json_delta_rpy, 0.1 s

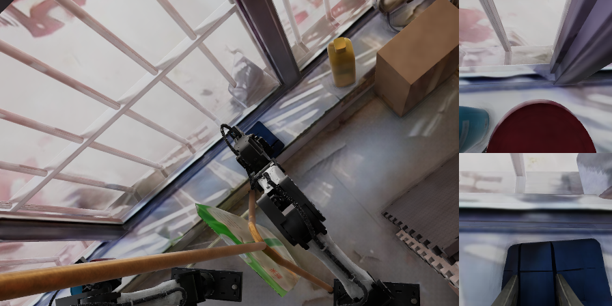R 414 146 33, 48 44 -76, 68 -73 0, 39. L 16 583 104, 55 44 -71, 63 -78 1, 54. Camera 154 -202 1429, 16 28 -95, 4 -96 -28

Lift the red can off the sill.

{"right": {"position": {"x": -5.5, "y": -20.3, "z": 10.9}, "rotation": {"roll": 0.1, "pitch": 0.2, "yaw": 0.4}, "grip": 0.38}, "left": {"position": {"x": 0.0, "y": 0.2, "z": -6.4}, "rotation": {"roll": 0.2, "pitch": -0.2, "yaw": 0.0}, "grip": 0.36}}
